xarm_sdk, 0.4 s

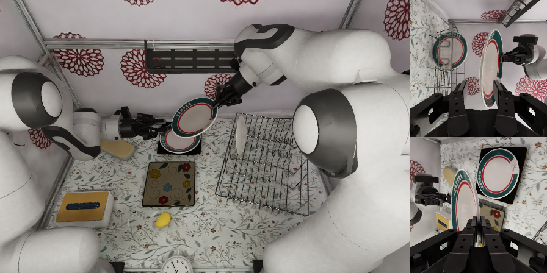R 529 -102 300, -5 66 -75, 13 -74 -66, 5. L 497 109 220, 8 -100 1, 0 1 100, 38. Camera -130 -54 903, 64 0 -77, -1 -100 0
right.set_servo_cartesian([528.8, -101.9, 299.7, -138.9, -2.5, 7.7])
right.set_gripper_position(49)
left.set_servo_cartesian([497.1, 109.4, 219.8, 89.3, 0.2, 4.5])
left.set_gripper_position(383)

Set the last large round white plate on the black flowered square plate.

right.set_servo_cartesian([528.9, -101.9, 299.7, -138.8, -2.5, 7.6])
right.set_gripper_position(0)
left.set_servo_cartesian([499.2, 86.0, 219.2, 90.0, 0.2, 4.5])
left.set_gripper_position(299)
